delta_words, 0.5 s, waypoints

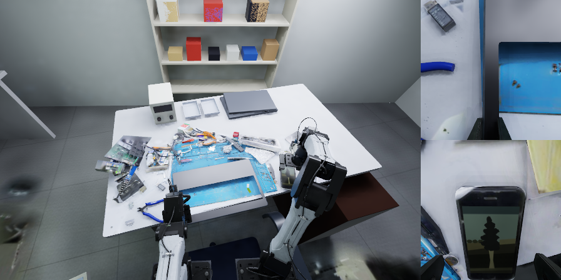R 390 758 435, 0 100 3, 98 0 -18, 91. L -122 780 253, -12 84 54, 97 0 22, 16. Camera 806, 1 78 63, 100 -2 0

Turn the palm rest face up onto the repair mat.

R down 6 near 7 tipnear 1 open 1 L near 4 tipaway 0 close 16
